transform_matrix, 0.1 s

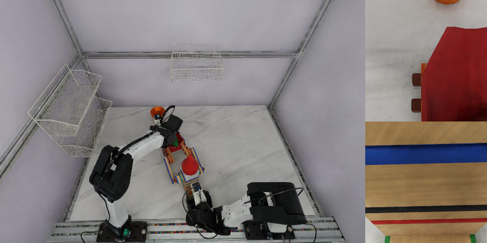R 155 0 15, 80 31 -51, 36 -93 1, 63. L 413 158 125, 60 24 -76, 38 -92 1, 3. Camera -127 62 878, 65 -1 -76, -2 -100 0
right matrix: 0.473 0.363 0.803 0.155 0.196 -0.932 0.305 0.000 0.859 0.013 -0.512 0.015; gripper: 0.063
left matrix: 0.698 0.384 0.605 0.413 0.298 -0.923 0.242 0.158 0.651 0.012 -0.759 0.125; gripper: 0.003

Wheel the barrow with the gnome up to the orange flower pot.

right matrix: 0.444 0.338 0.829 0.181 0.127 -0.940 0.315 0.018 0.887 -0.035 -0.461 0.027; gripper: 0.022
left matrix: 0.695 0.367 0.618 0.433 0.276 -0.930 0.243 0.164 0.664 0.002 -0.748 0.124; gripper: 0.000
